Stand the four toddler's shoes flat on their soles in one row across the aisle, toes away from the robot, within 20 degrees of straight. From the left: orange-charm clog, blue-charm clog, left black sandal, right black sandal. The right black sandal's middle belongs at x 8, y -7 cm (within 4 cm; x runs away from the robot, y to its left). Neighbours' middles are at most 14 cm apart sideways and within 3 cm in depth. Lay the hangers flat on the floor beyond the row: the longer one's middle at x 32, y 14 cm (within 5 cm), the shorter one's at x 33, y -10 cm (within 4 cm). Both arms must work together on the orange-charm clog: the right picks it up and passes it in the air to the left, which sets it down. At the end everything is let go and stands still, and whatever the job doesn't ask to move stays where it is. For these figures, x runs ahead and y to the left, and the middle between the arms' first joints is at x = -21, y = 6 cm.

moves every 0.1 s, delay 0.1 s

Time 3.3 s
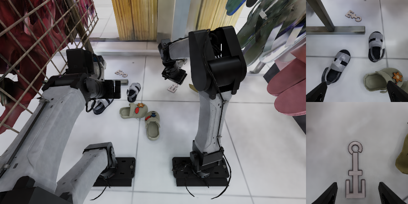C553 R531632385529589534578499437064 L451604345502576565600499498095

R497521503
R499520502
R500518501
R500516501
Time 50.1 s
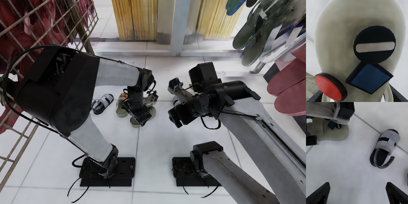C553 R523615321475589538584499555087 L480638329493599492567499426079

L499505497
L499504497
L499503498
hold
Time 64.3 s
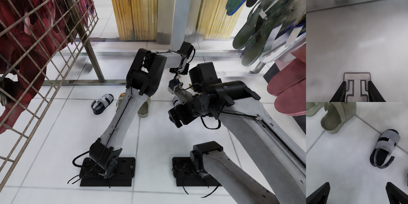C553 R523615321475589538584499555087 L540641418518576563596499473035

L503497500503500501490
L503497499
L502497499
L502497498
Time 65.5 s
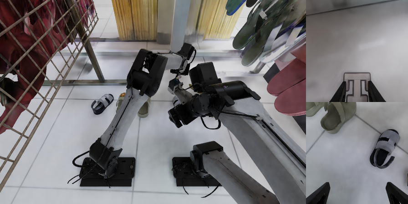C553 R523615321475589538584499555087 L541641418518574565596500473035

L500497500
L500497500
L500497500
L500497500
L500497500
L500497500
L500497500
L500497500
L499497500
L499497500
L499497500
L499497500
L499495500500500500522
L499492500500500500522
L499484497500500500517
L497477496
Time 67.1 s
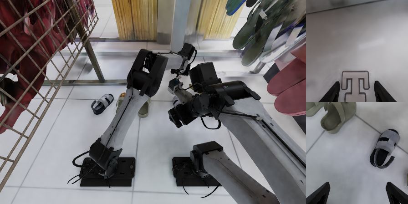C553 R523615321475589538584499555087 L541641417518575564596500472055

L494458492
L493440490504498498500
L480420491508497496500
L468409494512495495500
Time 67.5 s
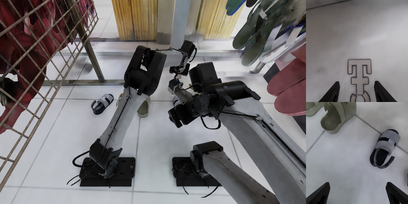C553 R523615321475589538584499555087 L538635412515579560596503472055

R486501506500497500500 L454410497514493495500
R471502512500495500500 L445415502515491496500
R450503521501492501500 L437422505514490497500
R439501531503493502500 L435425505514490497500
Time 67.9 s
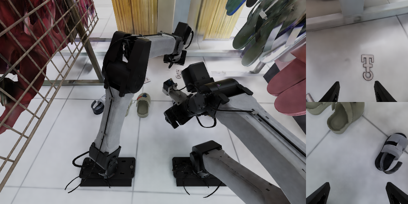C553 R517616321473590534579500562087 L526611407515574566597501476055

R432498538505494503500 L437425502514490498500
R429496543506494504500 L439423499515491498500
R427495544507494505500 L439423497515492498500
R425494542507493506500 L438424496514492499500
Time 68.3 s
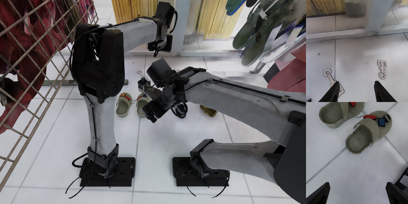C553 R496620329471592527569501572087 L506591406510567573599501486055

R424495540507491505500 L438426496513492499500
R425497538505490505500 L439427495513492499500
R426498536505490504500 L448431496512494499500
R426499534504489504500 L455433497513495498500
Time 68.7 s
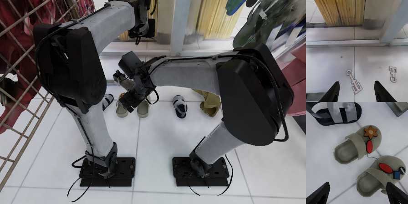C553 R472621341465590526561501579087 L486573404502561579600502496055

R428502531503487503500 L473449499511498498500
R430505529502486502500 L487465501509500499500
R446512521501489501500 L497476503507501499500
R461518512500491500500 L499479504507501499500
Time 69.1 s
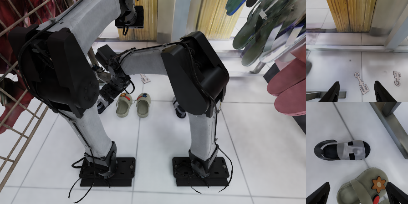C553 R449621353459588525551499586087 L478563402500558581600502499055

R482517502499494499500 L499477505508500498500
R491510500499496500500 L498476506509500498500
R496503500 L498477506508500498500
R496500501 L498480506507499499500
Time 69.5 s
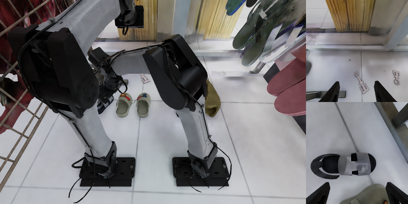C553 R443626354459588522547499588087 L478562402501558582600501498055

R496500501 L498485504506499499500
R496500501 L499492502504499499500
R497501501 L499499500
R498502501 L498503500
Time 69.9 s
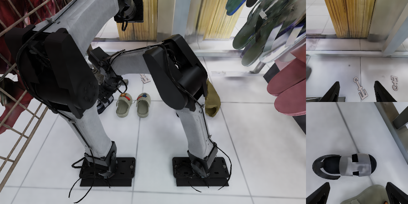C553 R442625354458588522546500589087 L478557403502552585600500498055

R499503501 L498507500
R500503500 L499509499
L500508499
L500505499
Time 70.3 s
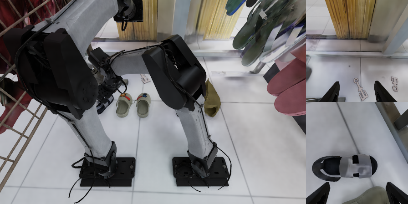C553 R441626354457588522545500589087 L477557403501552585600500498055

hold
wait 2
R494507499
R488514499500502499500
R485521500
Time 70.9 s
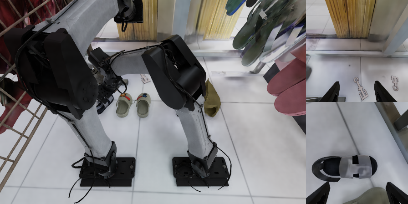C553 R441626354457588522545500589087 L477558403501552585600500498055

R484524501
R488520504
R489515507501503501500
R491510507502502501500
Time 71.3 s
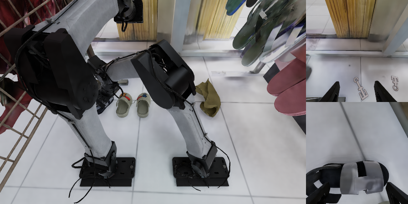C553 R437634354459589520545501589087 L477558403501552585600500498055

R492508506
R494505504
R496502503
R498501501
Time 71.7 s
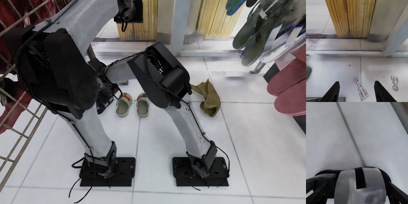C553 R435637355458588521545500589087 L477558403501552585600500498055

hold
hold
hold
hold
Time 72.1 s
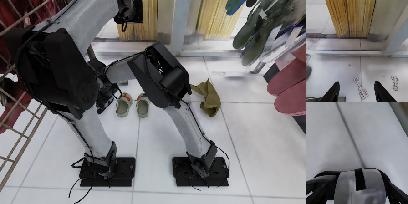C553 R434637356457588522545500589087 L477558403501553585600500498055

hold
hold
hold
hold
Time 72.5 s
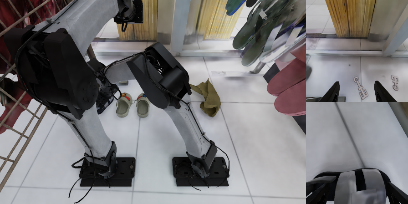C553 R434637356458588523546499589087 L477558403501553585600500498055

hold
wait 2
R500500500500500500460
R500500500500500500460
R500500500500500500471
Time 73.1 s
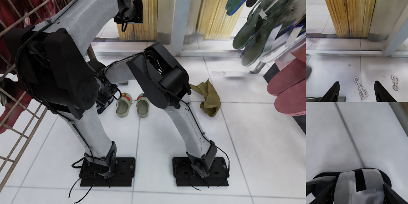C553 R434637356458588523546499589061 L477558403501553585600500498055

R500500500500500500486
R500500500500500500486
R500500500500500500486
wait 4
R505490497
R509481494
R517464489
R526447483
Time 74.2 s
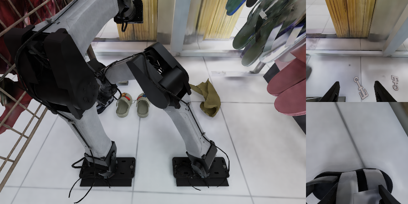C553 R435637355459588522546499589054 L477558403501553585600500498055

R533426479
R538416476
R556435481500496499490
R573460485498491495490
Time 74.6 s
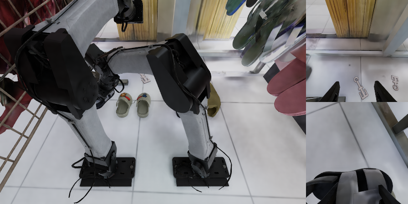C553 R441616350456587524546499589054 L477558403501553585600500498055

R588490492495486491490
R593507497494482489490
R591511495495477492490
R586506492496474495490
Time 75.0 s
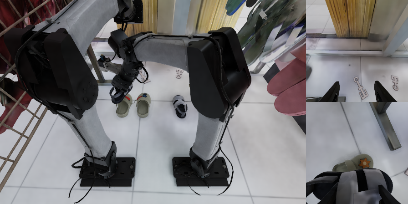C553 R467611352461590519540498592054 L477558403501553585600500498055

R583498490498473501490
R580492490500473505490
R570504487500474507490
R559516485500475508490
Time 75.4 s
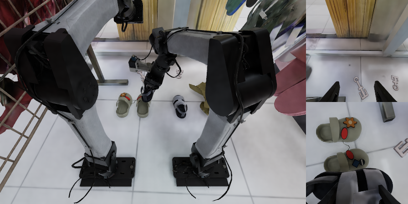C553 R496613356461592511525499597054 L477558403501553585600500498055

R532534481499479508490
R510545480498484508490
R495547483498488507490
R493542490500493507490
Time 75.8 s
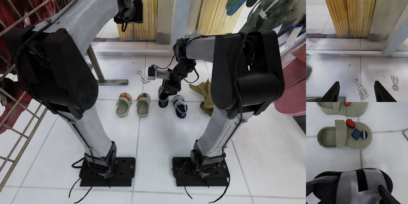C553 R510625353457590504511501599054 L477558403501553585600500498055

R494528496502496506490
R495520497502497506490
R496511497501498506490
R496505494499498505490
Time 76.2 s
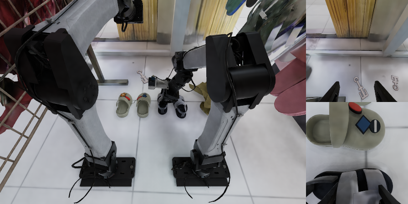C553 R509635353455589504507499600054 L477558403501553585600500498055

R497501491498498504490
R497500489497499504490
R498500488496499504490
R498500488496499504490
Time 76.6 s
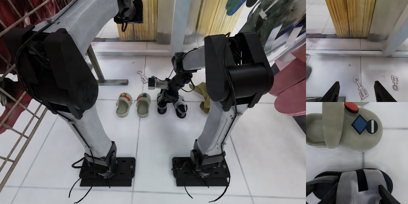C553 R508636354454589506507497600054 L477558403501553585600500498055

R498500488496499503490
R499499491497499502490
R500499494
R501498497
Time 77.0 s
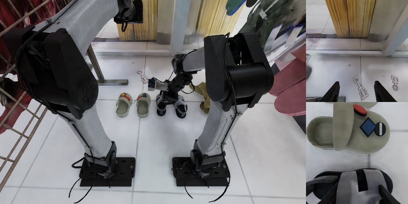C553 R507636352451587503505500600054 L477558403501553585600500498055

R501498499
hold
hold
hold
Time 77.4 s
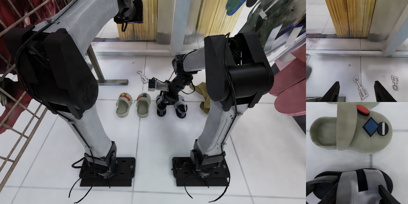C553 R507636351451587501505501600054 L477558403501553585600500498055

hold
hold
hold
hold
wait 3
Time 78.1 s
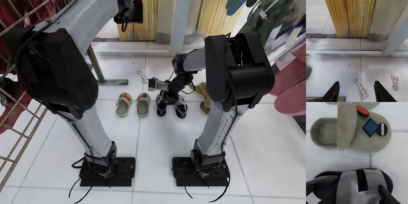C553 R507636351451587502505501600054 L477558403501553585600500498055

hold
R500500500500500500525
R501500500500500500525
R500500500500500500518
hold
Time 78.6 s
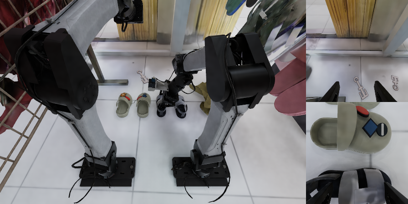C553 R507636351451587502505501600077 L477558403501553585600500498055

hold
hold
R505493500
R510485500500500501500
R517470500500500503500
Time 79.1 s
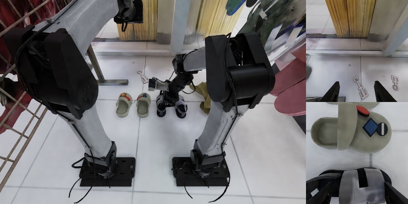C553 R508635351451587502506501600077 L477558403501553585600500498055

R521458502501500504500
R521448501500508502500
R520446497498517499500
R514452494496530496500
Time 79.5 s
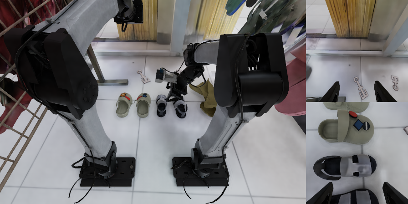C553 R516623353450586508512498599077 L477558403501553585600500498055

R511459496494541493500
R511467500493549493500
R511471503494554495500
R512473505496555499500
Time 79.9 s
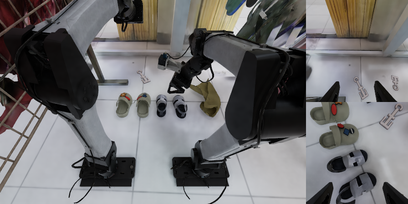C553 R518608351459588523545498589077 L477558403501553585600500498055

R513473507499555501500
R513478508500548502500
R511483510502541503500
R509490511502528502500
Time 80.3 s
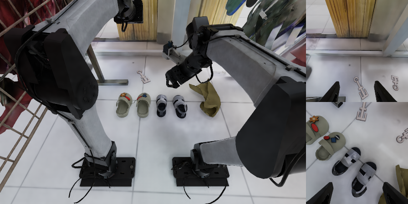C553 R520599351472589537580500559077 L477558403501553585600500498055

R506494512503518500500
R504497511503510499500
R502497511503506499500
R501497511504504499500
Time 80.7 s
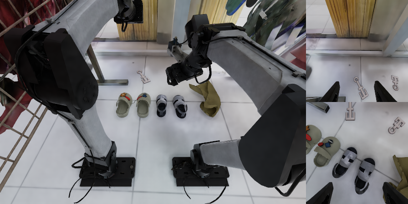C553 R522598351478589540589502545077 L477558403501553585600500498055

R501497511504503499500
R500497510503502499500
R500498507
R499499505
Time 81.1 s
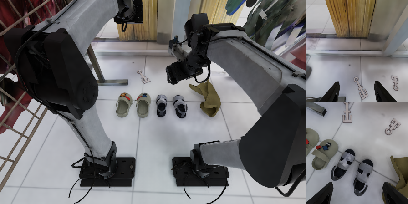C553 R523598353480588543591500542077 L477558403501553585600500498055

R499499503
R499498502
R500498501
R500498501
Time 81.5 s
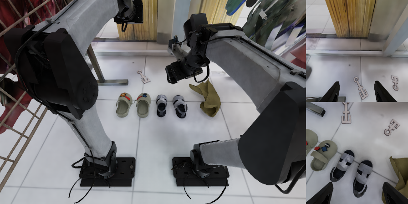C553 R523598354481588543591500542077 L477558403501553585600500498055

hold
hold
hold
hold
